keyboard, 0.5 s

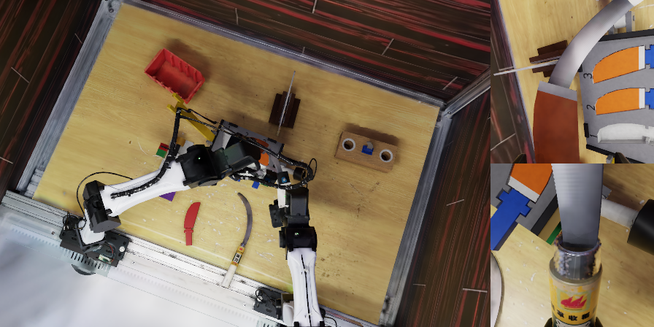R 109 1354 183, -10 86 50, 98 0 20, 23. L 7 1225 299, 39 81 43, -41 58 -71, 55. Camera 1469, 0 98 21, 100 0 0

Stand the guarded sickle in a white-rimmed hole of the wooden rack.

R> d1 f1 s1 e1 x23 L> a6 r12 s6
